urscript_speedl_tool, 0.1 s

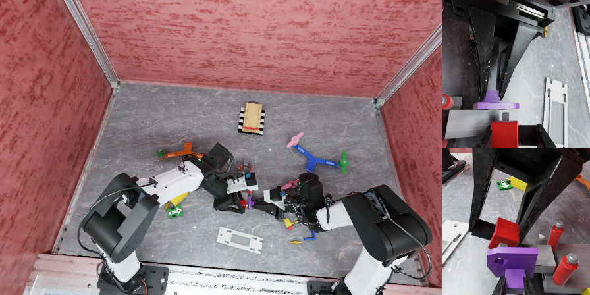R 118 791 209, -96 26 7, 7 -1 100, 15. L 68 765 197, 67 66 -34, -6 -41 -91, 38. Camera 827, 1 88 47, 100 -1 0

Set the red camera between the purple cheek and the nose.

speedl(in_tool([0.000, 0.000, 0.000, -0.01, -0.01, 0.02]), a=5) # right
rq_move(255) # right
speedl(in_tool([0.004, 0.001, 0.007, 0.00, 0.00, 0.00]), a=5) # left
rq_move(187) # left
